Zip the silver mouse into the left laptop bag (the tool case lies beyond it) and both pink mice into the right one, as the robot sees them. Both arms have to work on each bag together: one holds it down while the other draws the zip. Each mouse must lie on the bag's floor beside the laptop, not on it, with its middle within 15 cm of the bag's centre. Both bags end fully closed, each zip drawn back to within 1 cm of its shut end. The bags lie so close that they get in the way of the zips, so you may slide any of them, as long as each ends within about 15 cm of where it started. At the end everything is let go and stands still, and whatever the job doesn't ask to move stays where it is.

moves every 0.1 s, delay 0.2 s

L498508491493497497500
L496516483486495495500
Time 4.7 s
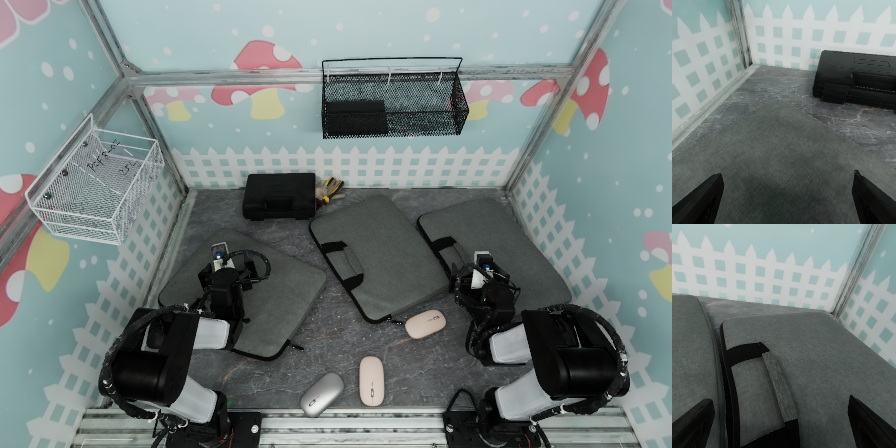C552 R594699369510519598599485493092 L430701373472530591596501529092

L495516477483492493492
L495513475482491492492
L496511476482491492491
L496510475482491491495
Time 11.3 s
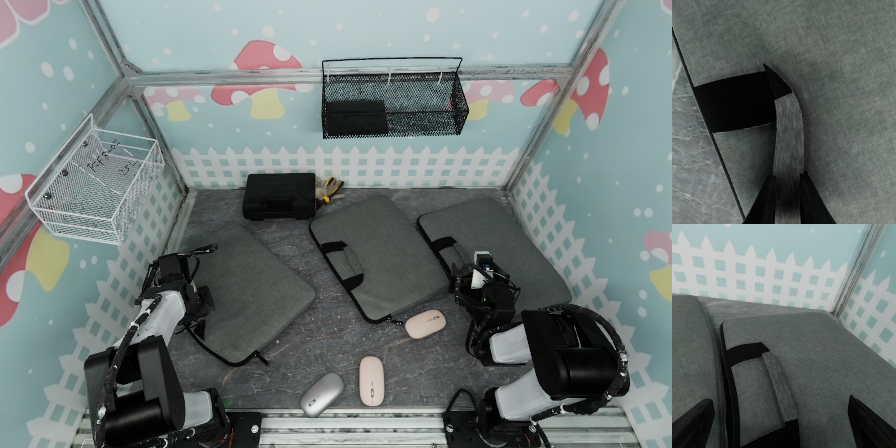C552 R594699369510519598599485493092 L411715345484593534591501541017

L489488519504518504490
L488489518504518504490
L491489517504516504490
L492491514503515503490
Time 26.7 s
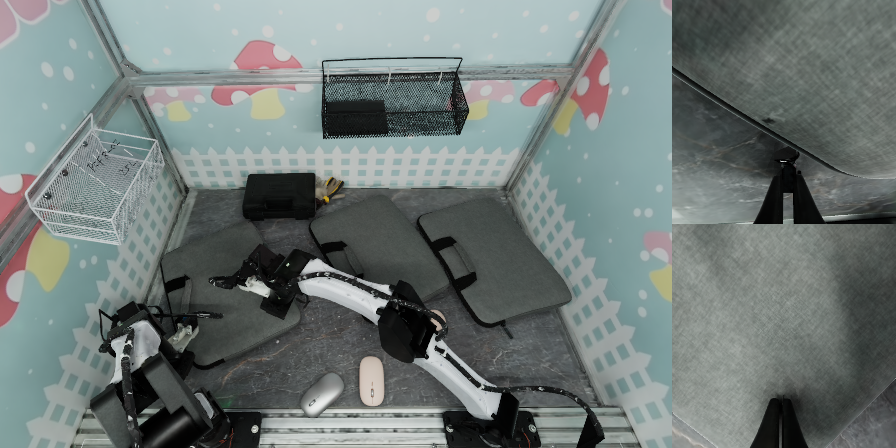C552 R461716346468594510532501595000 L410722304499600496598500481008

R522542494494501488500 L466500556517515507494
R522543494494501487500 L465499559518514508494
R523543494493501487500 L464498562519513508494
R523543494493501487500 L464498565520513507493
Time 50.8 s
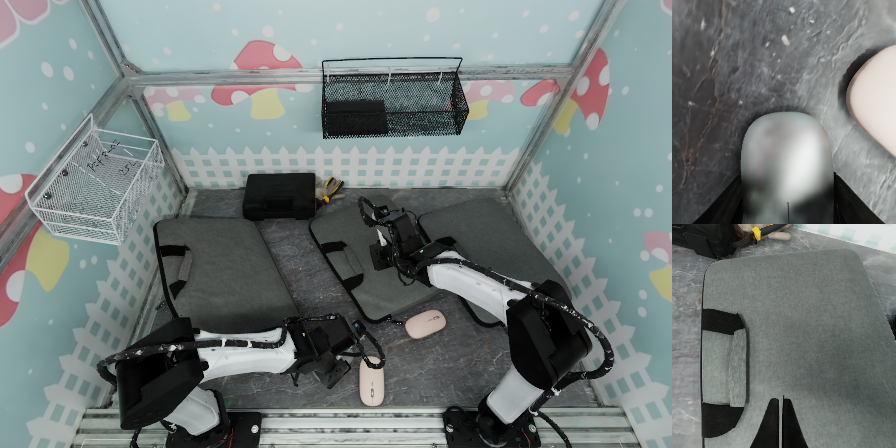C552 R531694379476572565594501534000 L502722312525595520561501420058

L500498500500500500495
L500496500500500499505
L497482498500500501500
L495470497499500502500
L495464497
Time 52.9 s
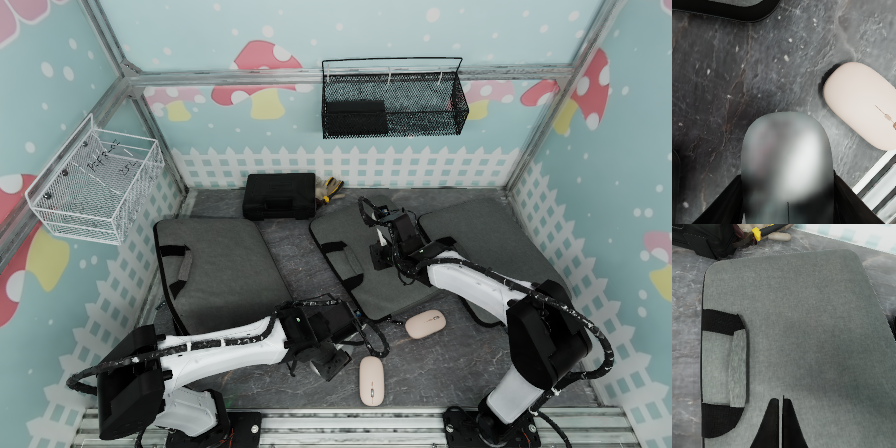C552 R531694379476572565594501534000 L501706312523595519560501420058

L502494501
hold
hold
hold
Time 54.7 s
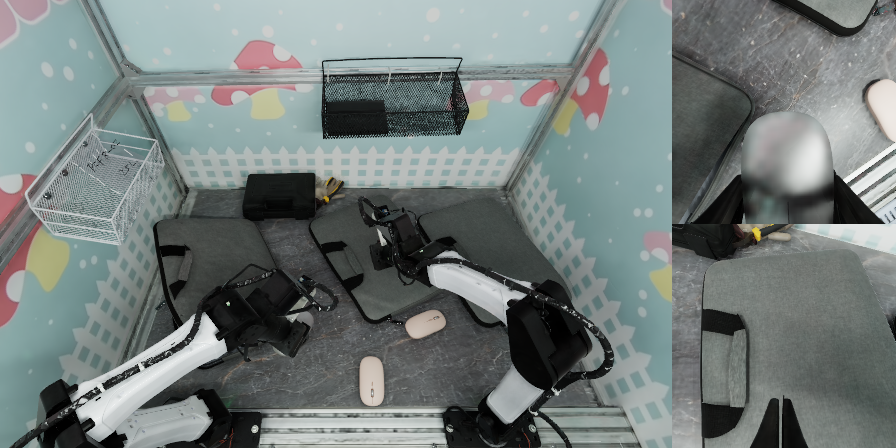C552 R531694379476572565594501534000 L478690319526593527583493444058

L467484503496489495500
L468482504497490495500
L469483504496490495500
L471485503496491495500
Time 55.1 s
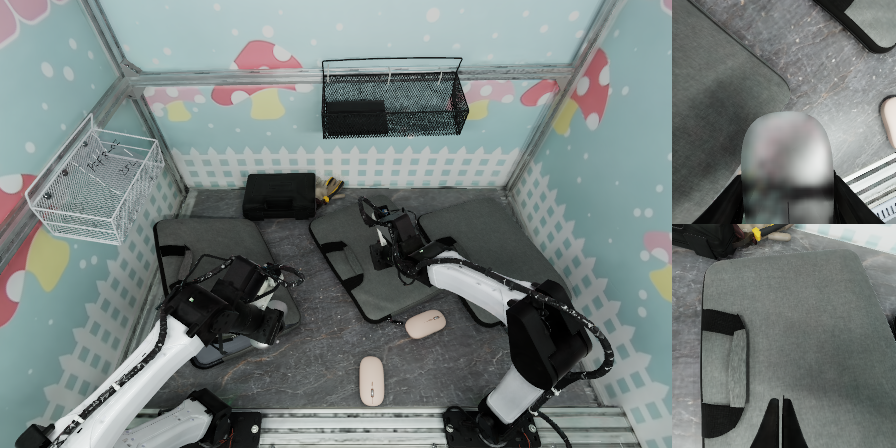C552 R531694379476572565594501534000 L465684322525592530591488461058

L471484504496491494500
L471484504497491494500
L473484505497491494500
L472486504497491494500
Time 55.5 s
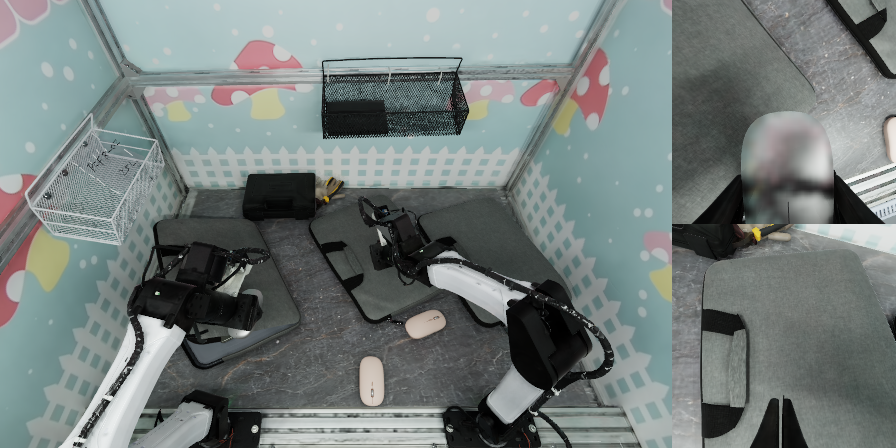C552 R531694379476572565594501534000 L455678325524591533596484476058

L471487503496490493500
L472489502497490493500
L471492499497490493500
L470494496498490492500
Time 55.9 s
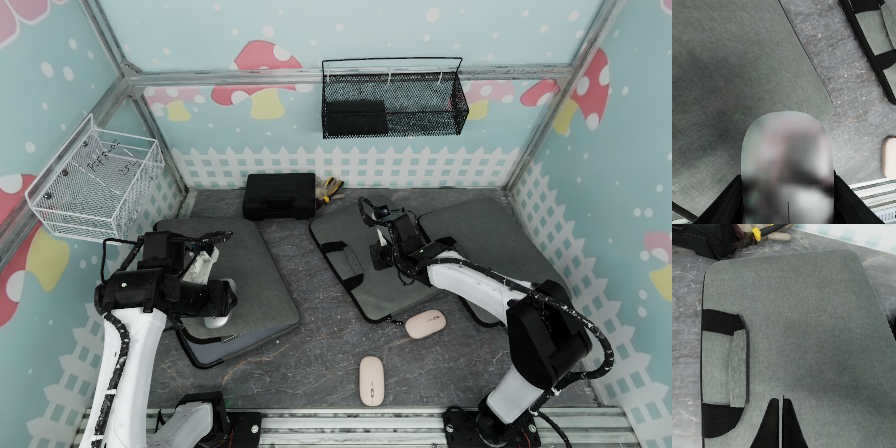C552 R531694379476572565594501534000 L442671328522590537598479493058

L472496495498491492500
L472498492499491493500
L471501490499490493500
L471502488499489493500
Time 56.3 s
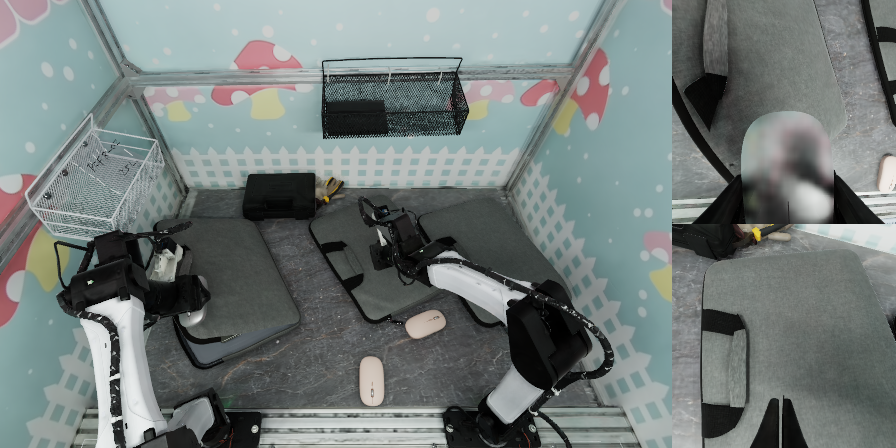C552 R531694379476572565594501534000 L428668328518590540596475513058

L470503488499489493500
L470503487500490492500
L468503487501489492500
L469510489501490493500
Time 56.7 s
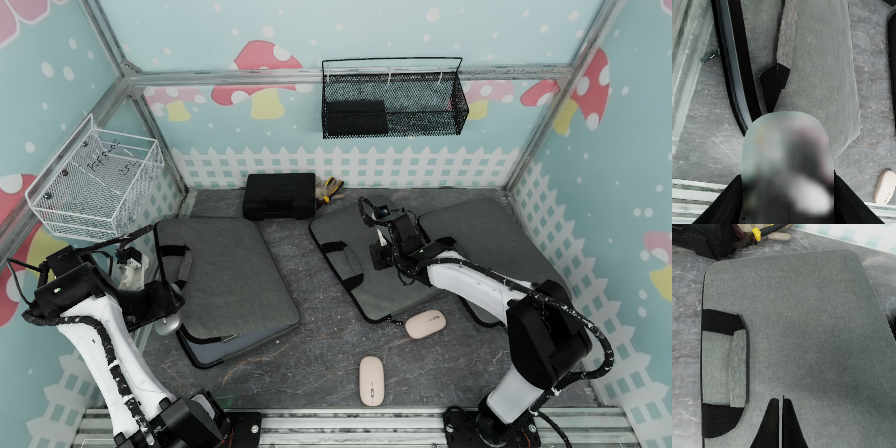C552 R531694379476572565594501534000 L415668323514590542591472530058

L471517491502491494500
L477518495502493494500
L485530502503496496500
L492540509504500498500
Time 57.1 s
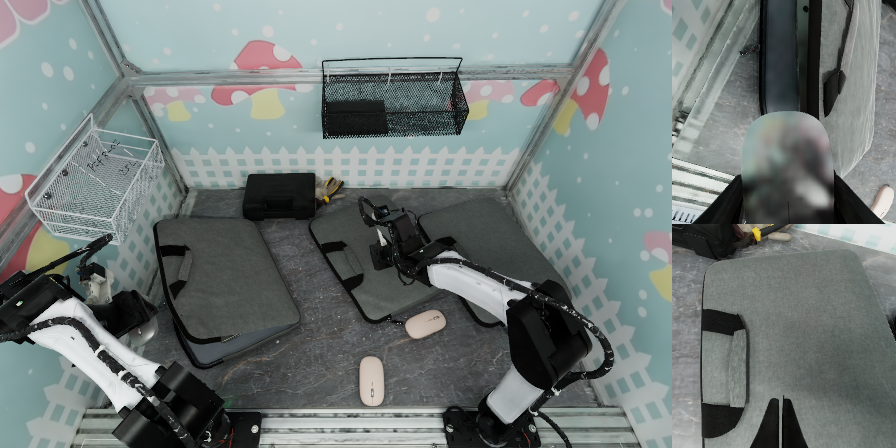C552 R531694379476572565594501534000 L403670318510590543584469544058

L495547512505501499500
L496546512505501500500
L498543512505500500500
L501541512504500499500
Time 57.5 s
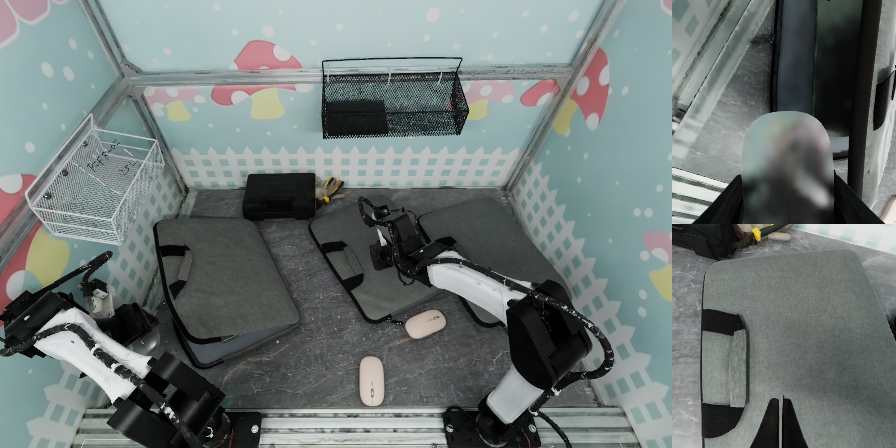C552 R531694379476572565594501534000 L400682317511590543582467547058

L502530511504500499500
L502526509504500499500
L503524507503499498500
L506525506502499497500
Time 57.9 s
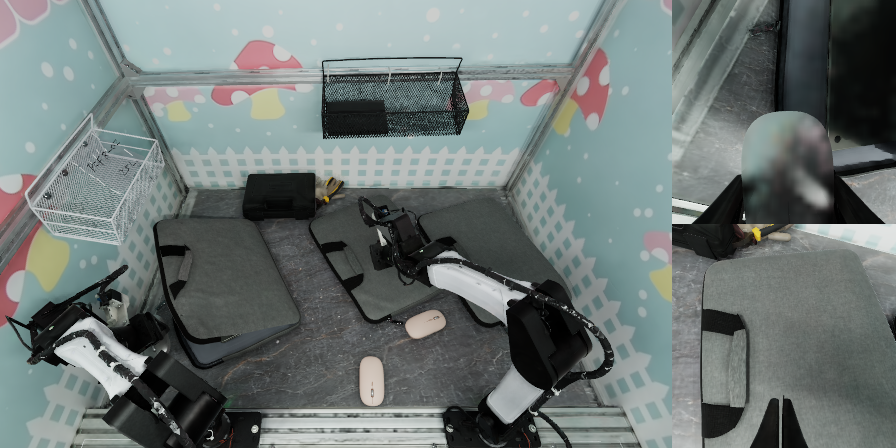C552 R531694379476572565594501534000 L401694318512590543583467546058

L506522506502499496500
L505518505502499496500
L505516504502499496500
L507516504501500495500
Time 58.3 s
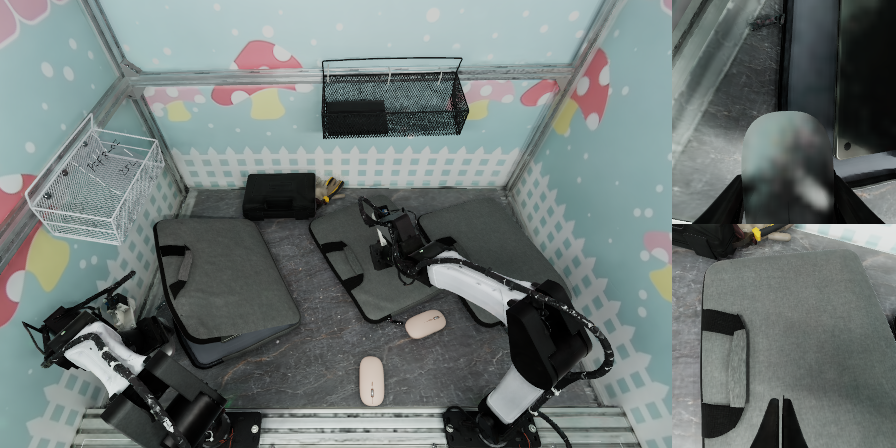C552 R531694379476572565594501534000 L401700319511589544583468546058

L508517503501500495500
L509517503501500494500
L509517502501500494500
L508514503501500494500
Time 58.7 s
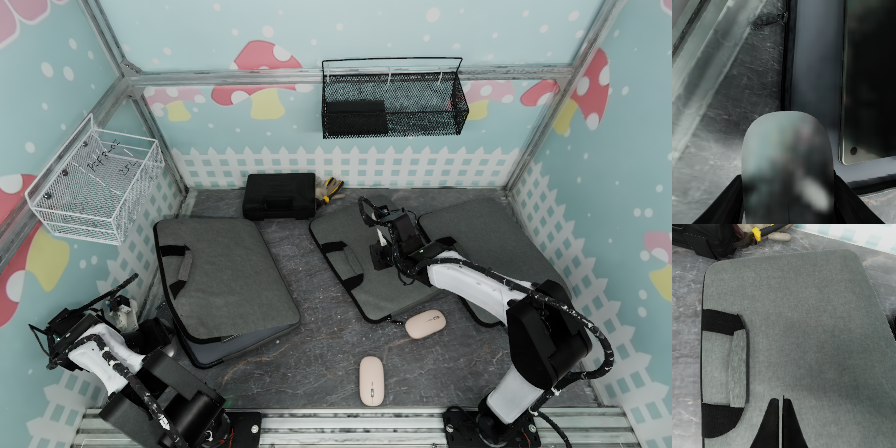C552 R531694379476572565594501534000 L401703319510589544583468546058

L508510503501500495500
L508508503501500495500
L509508502501499495500
L509508501501499494500
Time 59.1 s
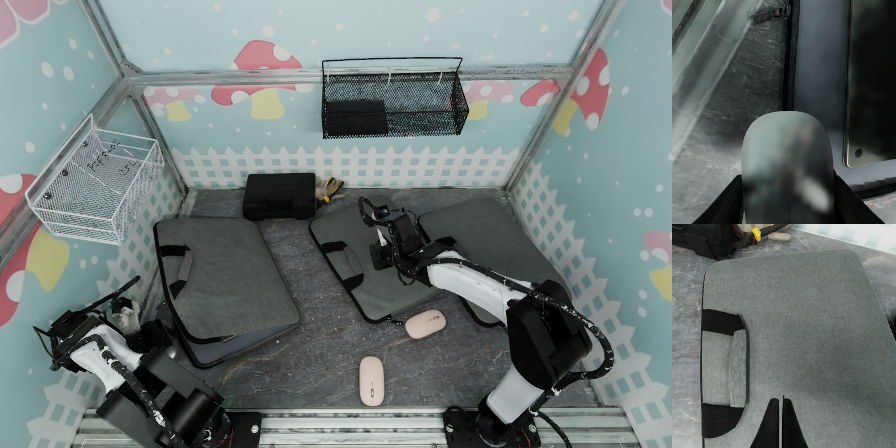C552 R531694379476572565594501534000 L401705320510589544583468546058

L509508501501499494500
L508505502501500495500
L505503502501500497500
L503501501
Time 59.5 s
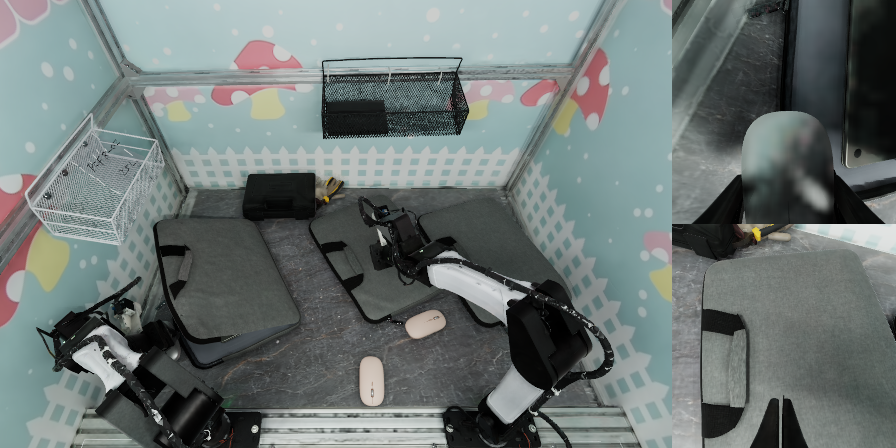C552 R531694379476572565594501534000 L402706320512589544582466546058

hold
hold
hold
hold
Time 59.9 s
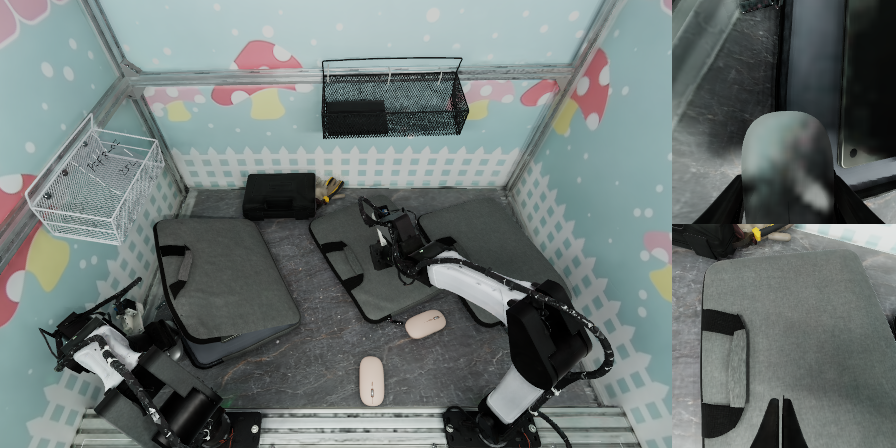C552 R531694379476572565594501534000 L403707320514588545581464545058

L497502514501499499500
L495504529503499498500
L493504532503499498500
L490502538504499499500
L488499543505499500500
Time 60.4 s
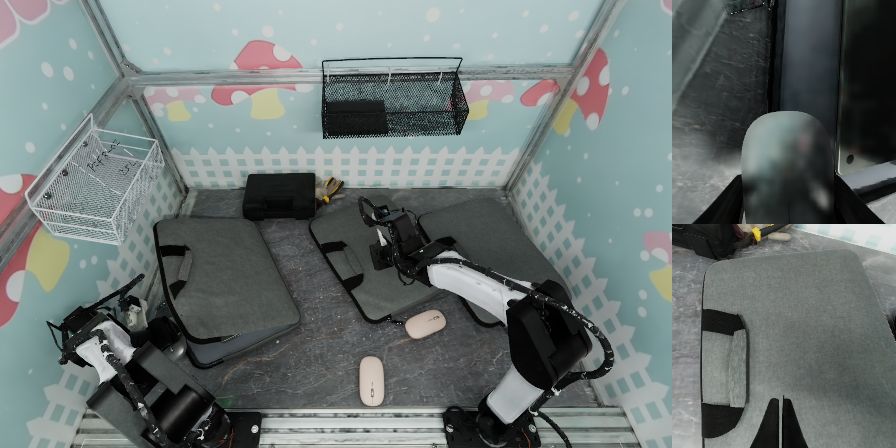C552 R531694379476572565594501534000 L404708323517588545581462545058

L492500546505499502500
L496501544504499503500
L499504535502498505500
L498506528501498507500
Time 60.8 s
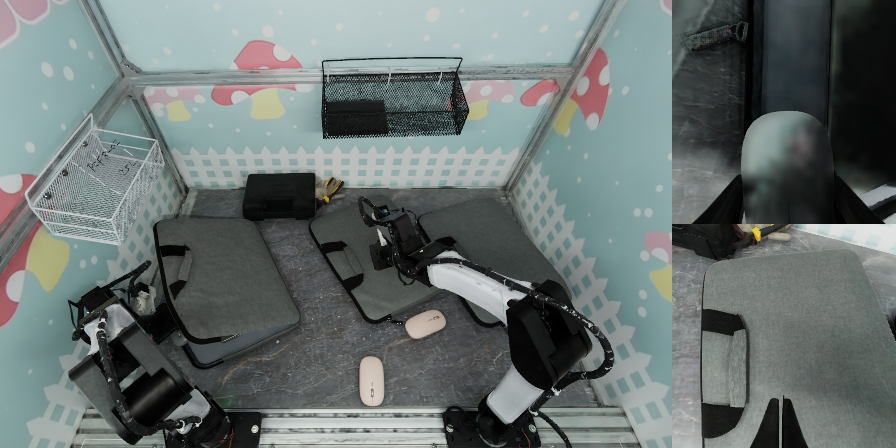C552 R531694379476572565594501534000 L405712335522587545580458542058

L498509517499498508500
L499513509498498508500
L498512502497498506500
L494508500497497505500
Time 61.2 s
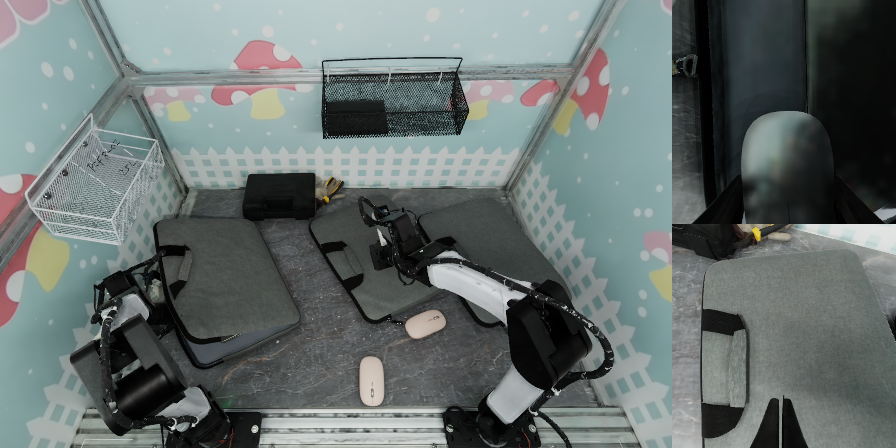C552 R531694379476572565594501534000 L408714343521586546582459540058

L491503501499497505500
L491501501499498505500
L493502501499499504500
L493501500499499504514
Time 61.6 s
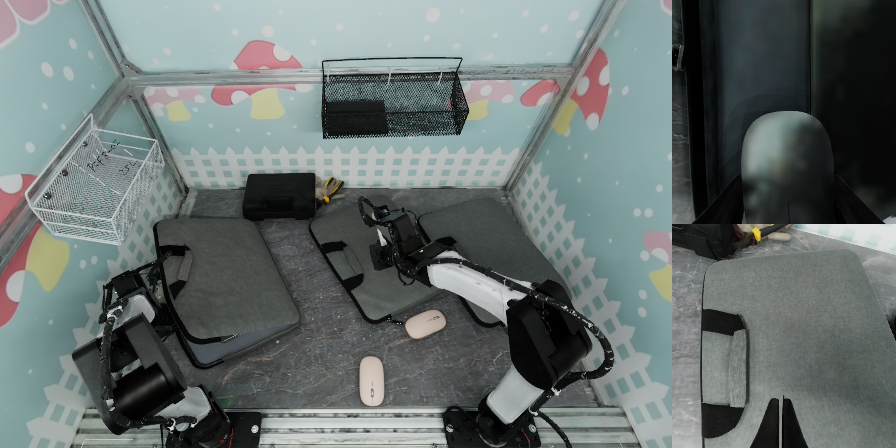C552 R531694379476572565594501534000 L409717343519587545582461542058

L494501501499499503505
L496500500
L497500500499500502495
hold
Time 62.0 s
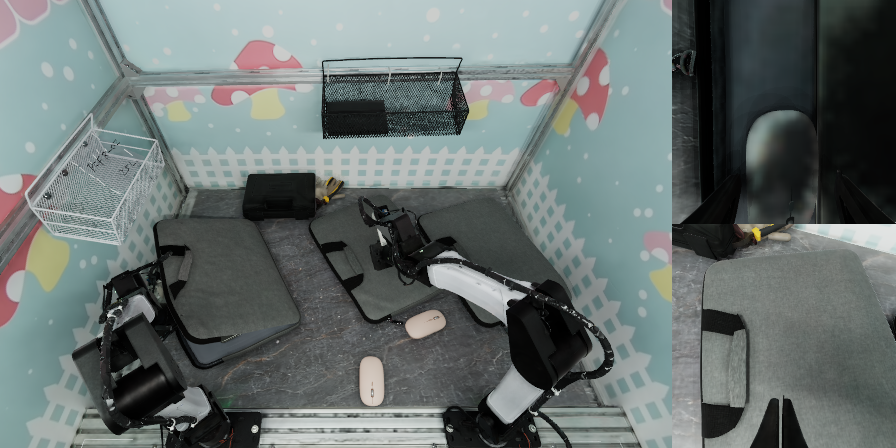C552 R531694379476572565594501534000 L408717343517588544583463542067

hold
hold
L500499501501500500504
hold
